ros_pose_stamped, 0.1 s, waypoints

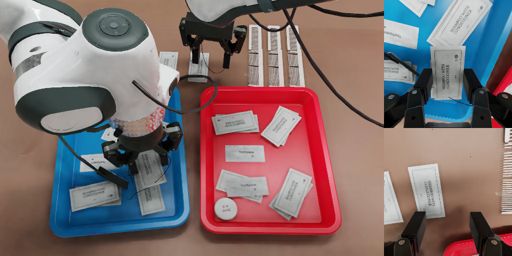R 563 -45 55, 0 0 -100, -21 -98 0, 57. L 303 86 55, 2 1 -100, 31 -95 -1, 46. Camera -3 -5 702, 51 1 -86, 0 -100 -1
right_pose: {position: {x: 0.5631, y: -0.0454, z: 0.0555}, orientation: {x: 0.995, y: -0.103, z: 0.001, w: 0.000}}
right_gripper: {position: 0.0574}
left_pose: {position: {x: 0.3029, y: 0.0863, z: 0.0550}, orientation: {x: -0.987, y: -0.157, z: -0.013, w: 0.005}}
left_gripper: {position: 0.0462}

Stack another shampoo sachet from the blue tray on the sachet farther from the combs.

right_pose: {position: {x: 0.4927, y: -0.1250, z: 0.0555}, orientation: {x: 0.975, y: -0.223, z: -0.001, w: 0.000}}
right_gripper: {position: 0.0578}
left_pose: {position: {x: 0.3728, y: 0.0760, z: 0.0650}, orientation: {x: -0.993, y: -0.120, z: 0.000, w: 0.001}}
left_gripper: {position: 0.0365}
